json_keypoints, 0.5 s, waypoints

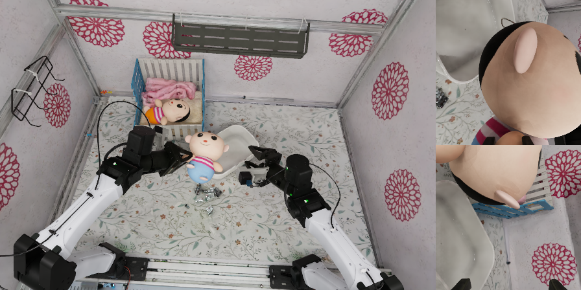R 316 -114 244, 69 66 -30, 47 -10 88, 56. L 306 83 239, 45 -70 -55, 18 -54 82, 19. Camera -95 -17 975, 52 1 -85, 5 -100 2
{"right": {"points": [233.0, -193.2, 280.4, 298.1, -110.7, 211.2, 333.9, -118.1, 277.4]}, "left": {"points": [251.9, 167.4, 305.4, 309.3, 72.7, 255.3, 302.3, 93.9, 222.8]}}

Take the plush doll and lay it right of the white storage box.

{"right": {"points": [214.9, -168.1, 313.0, 264.4, -88.0, 229.7, 294.2, -72.1, 296.4]}, "left": {"points": [253.4, 165.9, 323.2, 313.5, 75.4, 271.2, 310.8, 85.6, 254.2]}}
